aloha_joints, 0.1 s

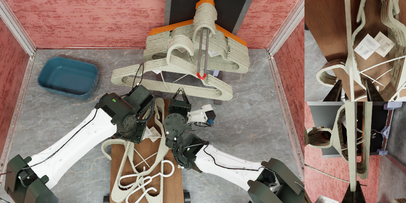R joints 46 94 48 38 55 98, 393 -96 222, 98 -16 -9, -9 3 -100, 4. L joints -42 102 93 -74 -2 -26, 265 70 158, 9 -6 -99, -28 -96 3, 39. Camera 10 7 913, 45 -1 -89, -1 -100 1
[-0.731, 1.784, 1.618, -1.290, -0.026, -0.458, 0.43, 0.807, 1.646, 0.846, 0.659, 0.967, 1.709, 0.05]

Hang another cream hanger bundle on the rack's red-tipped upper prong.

[-0.728, 1.775, 1.586, -1.326, -0.029, -0.463, 0.43, 0.795, 1.646, 0.851, 0.697, 0.958, 1.695, 0.00]
